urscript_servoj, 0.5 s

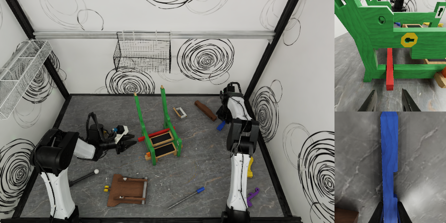R joints -8 148 131 -61 8 32, 536 -399 17, 18 -16 -97, -65 -76 0, 18. L joints -8 118 43 43 57 27, 386 109 59, 35 -90 -27, -93 -36 -1, 37. Camera -125 -53 897, 64 -1 -77, -1 -100 1
servoj([-0.1450, 2.5856, 2.2837, -1.0721, 0.1361, 0.5500]) # right
rq_move(207) # right
servoj([-0.1483, 2.0553, 0.7572, 0.7522, 0.9911, 0.4703]) # left
rq_move(154) # left

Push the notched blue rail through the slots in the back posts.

servoj([-0.1201, 2.5225, 2.3153, -1.1658, 0.1314, 0.5687]) # right
rq_move(255) # right
servoj([-0.1874, 1.9335, 0.7442, 0.6258, 0.8793, 0.4982]) # left
rq_move(152) # left
